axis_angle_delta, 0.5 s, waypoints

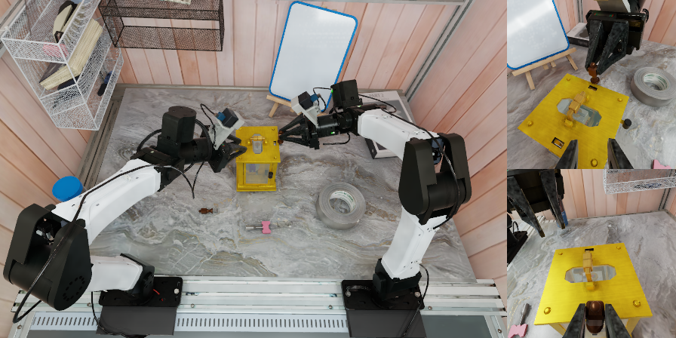R 374 -51 199, -2 95 -30, 100 -1 -9, 14. L 314 65 221, 45 -79 -41, -87 -50 -1, 25. Camera -151 41 839, 54 -2 -84, 1 -100 2

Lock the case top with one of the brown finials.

right position: 0.0 -0.5 1.1; rotation: 0.28 -0.95 -0.09 0.3; gripper: 0.0
left position: 0.0 0.0 0.0; rotation: 0.41 0.91 0.00 0.1; gripper: 2.5
